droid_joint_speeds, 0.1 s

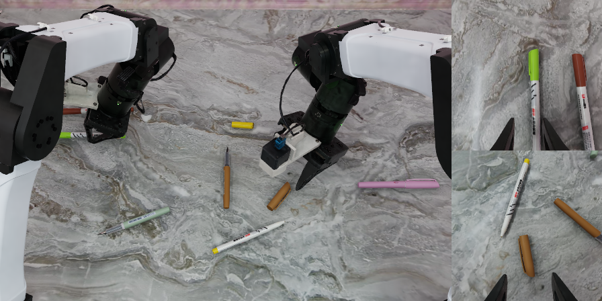R joints 24 119 84 -66 -28 -112, 277 -94 54, -35 36 -86, 73 69 0, 45. L joints -20 130 97 -71 -29 -112, 377 250 32, -4 53 -84, 100 0 -5, 28. Camera -111 0 724, 54 2 -84, 2 -100 -1

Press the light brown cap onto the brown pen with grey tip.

[0.00, 0.00, 0.00, 0.00, 0.00, 0.00, 0.51, 0.00, -0.01, 0.07, -0.07, -0.01, -0.01, 0.69]
